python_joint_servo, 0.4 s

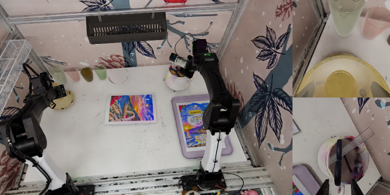R joints -1 120 120 -55 -15 -61, 536 -281 202, 55 23 -80, 78 -50 39, 30. L joints 15 112 81 -12 1 -1, 520 438 110, 69 18 -70, 26 -97 0, 80. Camera -93 -41 903, 55 -4 -83, -8 -100 -1
right.servo_j([-0.022, 2.099, 2.100, -0.962, -0.258, -1.063])
right.gripper.move(0.030)
left.servo_j([0.261, 1.960, 1.407, -0.208, 0.016, -0.009])
left.gripper.move(0.080)

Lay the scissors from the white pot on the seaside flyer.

right.servo_j([-0.025, 2.061, 2.075, -0.947, -0.284, -1.043])
right.gripper.move(0.031)
left.servo_j([0.261, 1.989, 1.378, -0.149, 0.015, -0.009])
left.gripper.move(0.060)
